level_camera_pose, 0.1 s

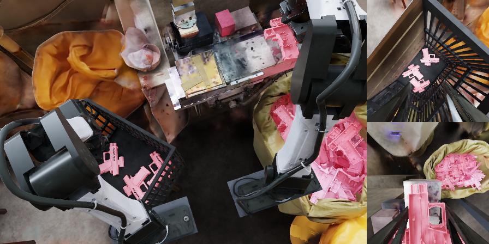R 238 627 459, 26 96 11, 32 2 -95, 64. L -398 802 192, -42 91 -2, -13 -4 99, 59. Camera 694, -11 94 32, 99 12 0
R559657365526596511532502405064 L400701298458591498487496599059

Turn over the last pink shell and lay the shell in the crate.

R555653364511599513528510405048 L403691300458591504488490599082
